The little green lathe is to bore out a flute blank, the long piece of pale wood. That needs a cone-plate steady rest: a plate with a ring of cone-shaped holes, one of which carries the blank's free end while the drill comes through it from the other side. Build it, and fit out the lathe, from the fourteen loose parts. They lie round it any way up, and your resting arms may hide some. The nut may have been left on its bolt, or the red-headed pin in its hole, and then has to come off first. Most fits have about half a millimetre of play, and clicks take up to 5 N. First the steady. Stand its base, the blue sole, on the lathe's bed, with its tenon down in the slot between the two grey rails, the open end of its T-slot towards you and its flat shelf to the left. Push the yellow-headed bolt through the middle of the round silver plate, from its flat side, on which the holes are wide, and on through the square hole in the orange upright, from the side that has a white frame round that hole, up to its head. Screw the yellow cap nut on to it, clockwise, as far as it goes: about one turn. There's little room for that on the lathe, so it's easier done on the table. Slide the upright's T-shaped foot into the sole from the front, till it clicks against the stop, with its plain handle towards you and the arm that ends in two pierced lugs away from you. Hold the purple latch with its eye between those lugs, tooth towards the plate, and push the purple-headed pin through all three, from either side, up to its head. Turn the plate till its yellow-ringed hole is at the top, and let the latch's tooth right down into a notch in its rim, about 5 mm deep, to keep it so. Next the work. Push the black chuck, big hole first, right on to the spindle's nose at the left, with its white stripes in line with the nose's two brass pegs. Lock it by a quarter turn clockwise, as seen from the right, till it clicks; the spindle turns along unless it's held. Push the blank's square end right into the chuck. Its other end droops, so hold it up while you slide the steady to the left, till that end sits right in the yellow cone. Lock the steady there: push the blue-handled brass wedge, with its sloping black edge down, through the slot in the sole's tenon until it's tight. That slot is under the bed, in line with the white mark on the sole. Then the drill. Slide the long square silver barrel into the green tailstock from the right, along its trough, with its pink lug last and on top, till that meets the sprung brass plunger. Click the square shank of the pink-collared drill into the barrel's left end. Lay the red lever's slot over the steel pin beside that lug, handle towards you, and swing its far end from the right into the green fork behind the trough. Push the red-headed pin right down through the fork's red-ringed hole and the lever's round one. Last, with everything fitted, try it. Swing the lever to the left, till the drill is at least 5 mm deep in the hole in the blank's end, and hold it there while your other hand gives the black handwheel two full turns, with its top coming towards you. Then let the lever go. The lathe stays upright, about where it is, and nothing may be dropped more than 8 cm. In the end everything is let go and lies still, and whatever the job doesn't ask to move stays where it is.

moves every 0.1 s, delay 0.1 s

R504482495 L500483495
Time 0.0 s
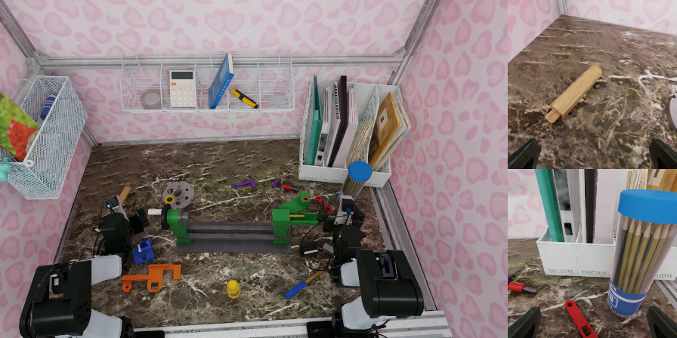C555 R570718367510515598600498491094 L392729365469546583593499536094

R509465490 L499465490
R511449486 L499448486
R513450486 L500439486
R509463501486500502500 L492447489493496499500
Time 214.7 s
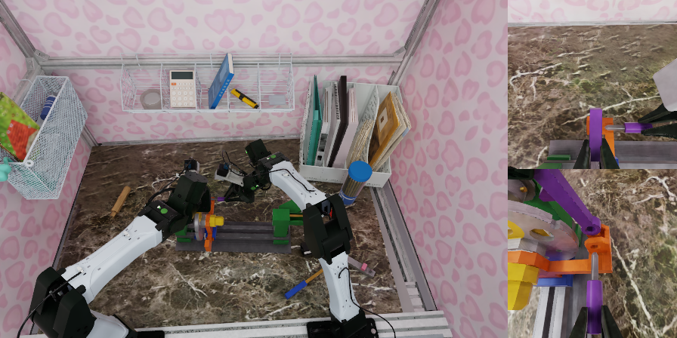C555 R478717369426565486501523597014 L459698367503568574600498498009

hold
L500501500
L500502500
L500503500500499500492
L500503500
L500504500
L500505500
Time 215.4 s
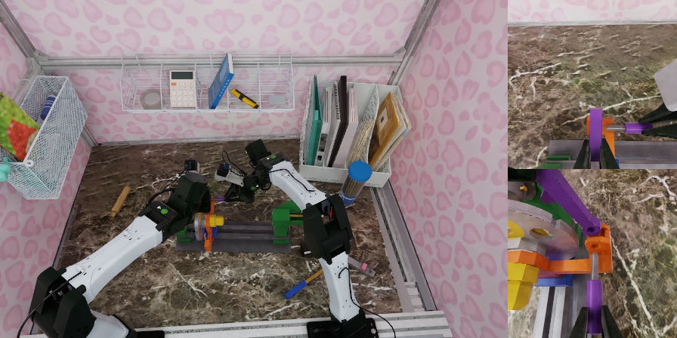C555 R478717369426565485501523597014 L459698367503567574600498498009

L500505500
L500505500
L500504500
L500503500
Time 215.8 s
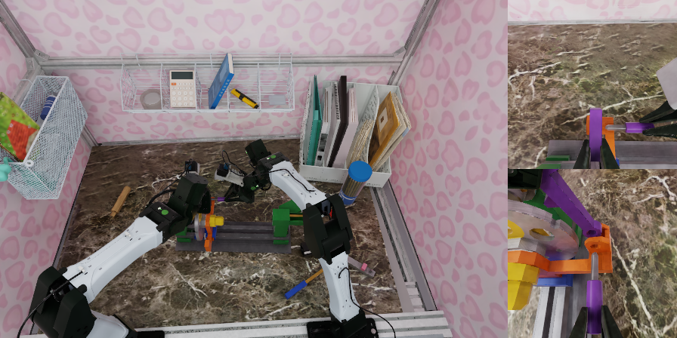C555 R478717369426565485501523597014 L459699367503567574600498497009

L500503500
L500502500
L500502500
L500502500
L499502501
L499502501
L499502501
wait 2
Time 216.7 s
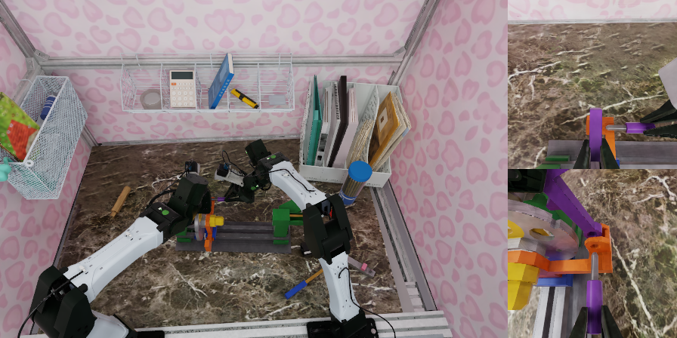C555 R478717369426565485501523597014 L459700367503568574600498498009

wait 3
R499499500 L498501500
R499499500 L499503500
R498499500 L499504500
R497499500499500500490 L499505500
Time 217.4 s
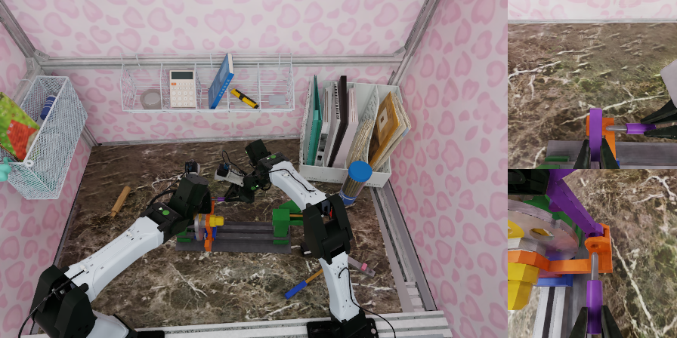C555 R478717369426565485501523597014 L459701367503567574600497498009

R497499500 L499506500
R497499500 L499507499
R497499501 L499507499
R497499500 L499507499
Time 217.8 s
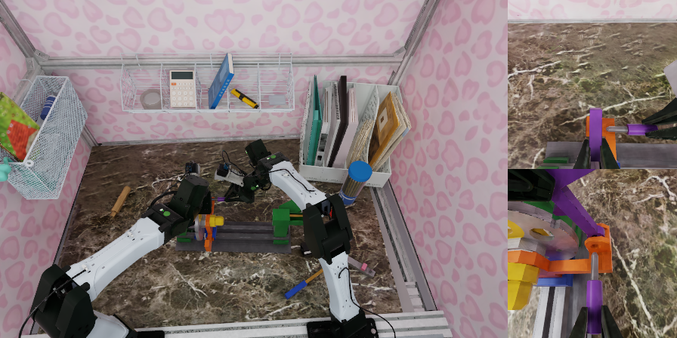C555 R478717369426565485501523597014 L459702368503567574600497498009

R498499500 L499506499
L500505499
L500503499
L500503499
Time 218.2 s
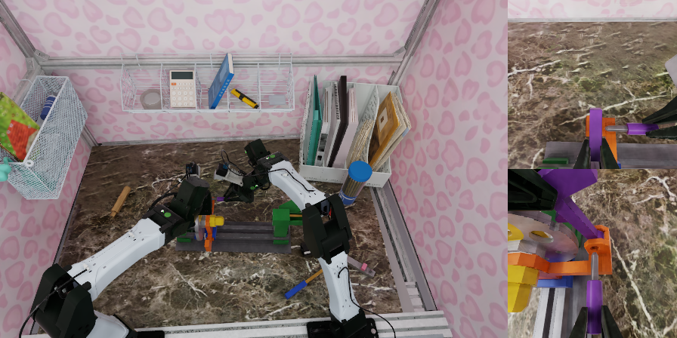C555 R477717369426565485501523597014 L459703368503567574600498499009

L500502499
L500502499
L499502499
L499502499
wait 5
R498500501
R497500501
R496500501
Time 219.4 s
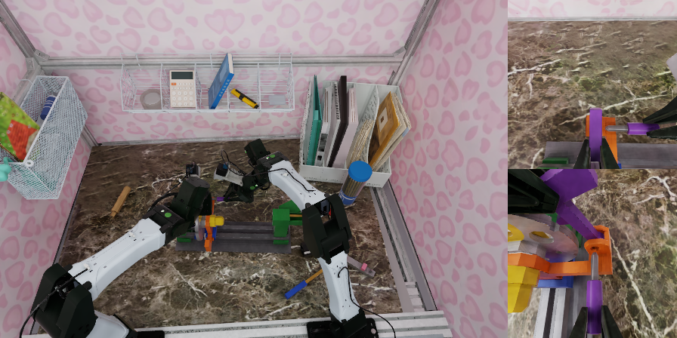C555 R477717369426565485501524597014 L459703367503567574600498499009

R495500500
R495501500
R495501500
R496501501
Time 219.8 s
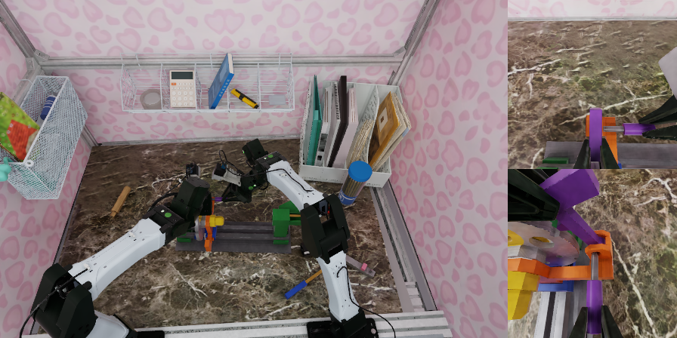C555 R476717369426565484501524597014 L459703367503567574600498499009

R495500502
R494500502
R494501502
R494501501
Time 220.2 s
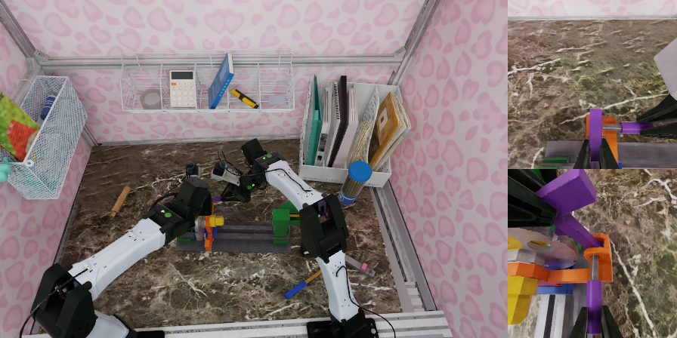C555 R475717369425565484501524597014 L459704367502567574600498499009

R494501501
R495501501
R497501501
R497501501
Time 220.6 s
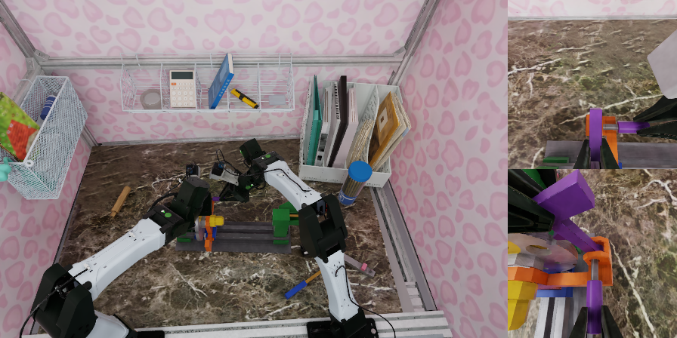C555 R474717369425565484501525597014 L459704367502567574600498499009

R497501501
R497501501
R497500501
R497501501
R497501501
R497501501
R497500501
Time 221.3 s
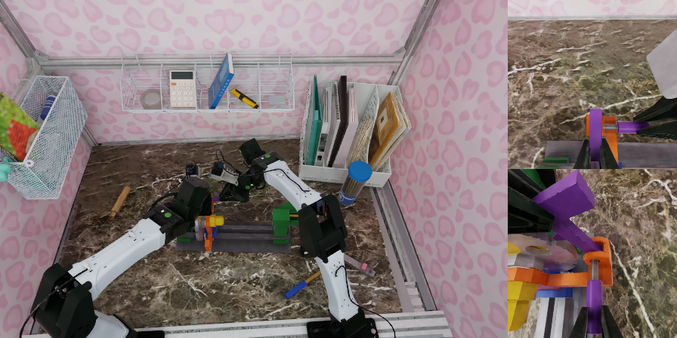C555 R473717369426565485501525597014 L459704367502567574600498499009

R498501501
R498500501
R498500501
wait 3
R497501500
R495501500
R494501500
R492501501
R491501501
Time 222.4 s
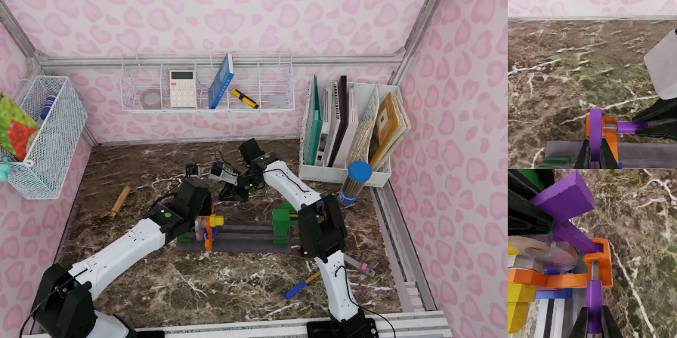C555 R473717370426565485502524597014 L459704367502567574600498499009

R490501500
R493501500500499500490
R499500499
R501501498497500499490
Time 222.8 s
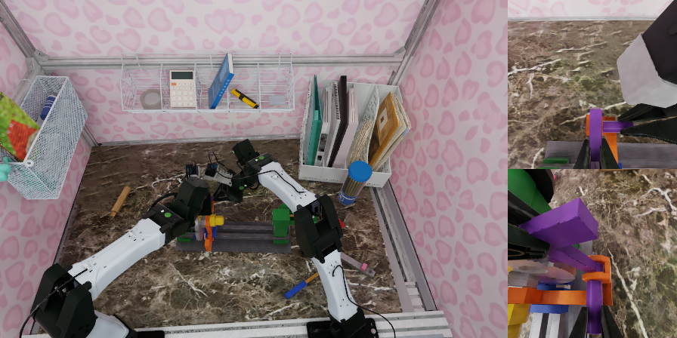C555 R469717370425565486500521598014 L459703367502567574600498499009

R500501498
R498500498498499500490
R497499498499499501490
R495498498
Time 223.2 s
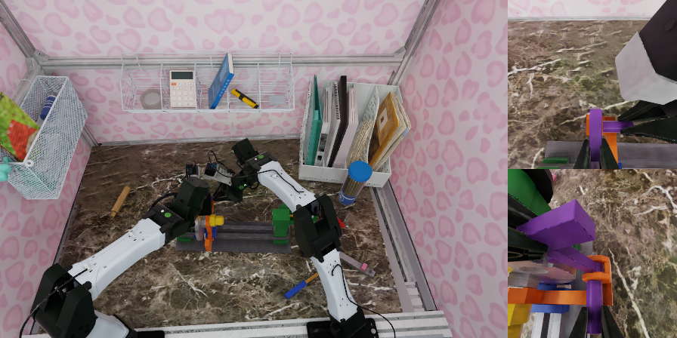C555 R469717370426566485500523597014 L459703367502567574600498499009

R494498497500498503490
R496499499500499502490
R499501500499500501490
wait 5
L500501498502500500492
L499502497504500500492
L499502496507500500492
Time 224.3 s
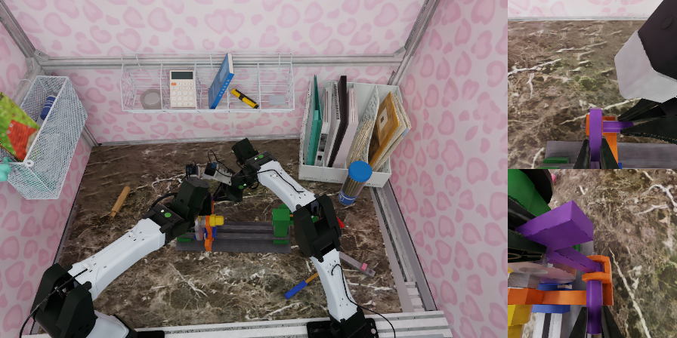C555 R469717370426566485501524597014 L459703367503567574600498499009

L498502496509499500492
L498502496509499501492
L498502496508498502492
L498502498506498502492
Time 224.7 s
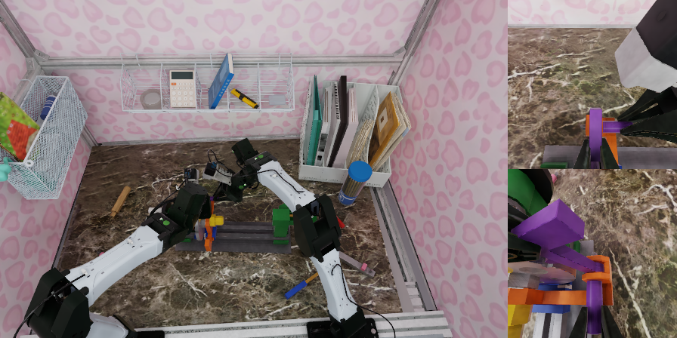C555 R468717370426565484501524597014 L458703366504562579600496498009

L498503499504499502492
R500502501 L498503500503499502492
R500502501 L499503500503499502492
R500502501 L498503500503499502492
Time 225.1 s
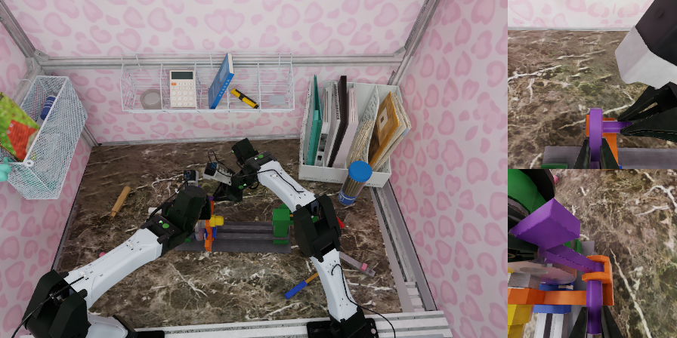C555 R468717370426565484501524597014 L458703366504560580600496498009

R500502501 L498503500502499502492
R500502501 L498504500
R500503501 L498504500
R500503501 L498504500
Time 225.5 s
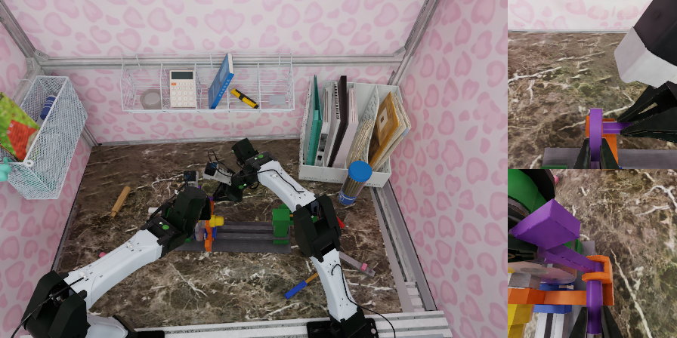C555 R468717369426565484501525597014 L458703366504559581600496498009

R500503501 L498504500
R500503501 L498504500
R500503501 L498504500
R500503501 L498504500
R500502500 L498503500
R500500499 L498501499500500500492
hold
L499501499
hold
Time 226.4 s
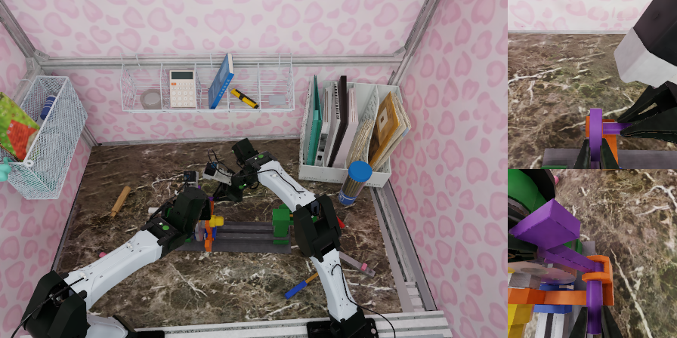C555 R468717369426565484500525597014 L458703366504558581600496498009

hold
L499501499
L499502499
L499501499
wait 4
L499501499
L499502499
R500501499500500500520 L499502499499500501520
R500501499500500500520 L499501499499500501520
R500500499500500500517 L499502499499500500516
R507501499 L502498500
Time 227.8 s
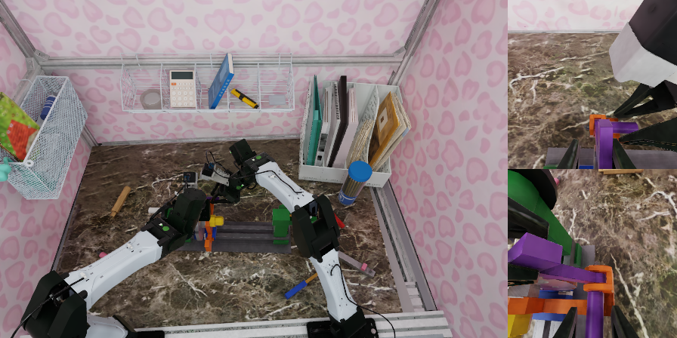C555 R466717369425564484498522597032 L457704365502559581600499499027

R513501501497502498500 L504494502
R512501500497502498500 L504495502
R511501499497501498500 L504495502
R508500499497501498500 L503495502
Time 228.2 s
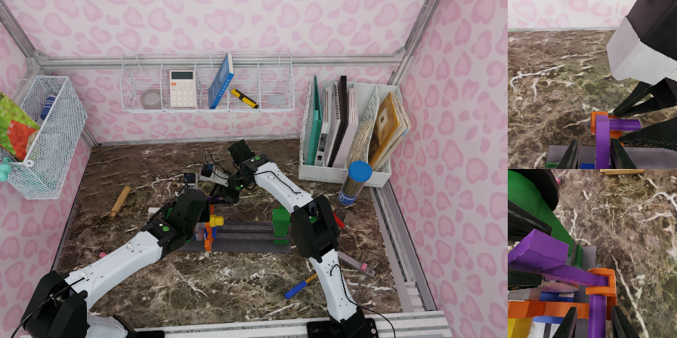C555 R466717369425564484499523597032 L457705365502559581600499499027

R504499498 L503494503
R500497498 L503494503
R499497499 L502494503
R499496501 L502494503
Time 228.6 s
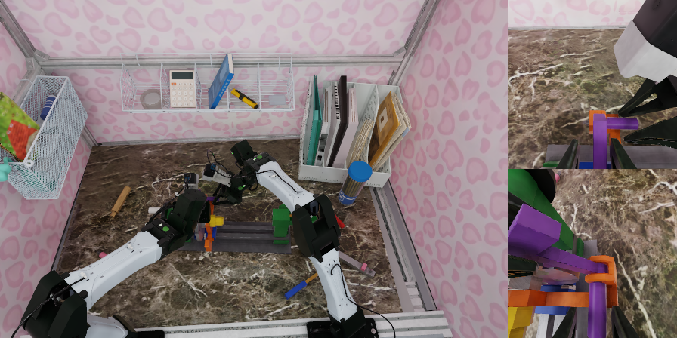C555 R468718368426565482500526596032 L458705365503560580600498498027

R499496502 L501494503
R499496502 L501495503
R499496502 L501497502
R499497502 L500498501
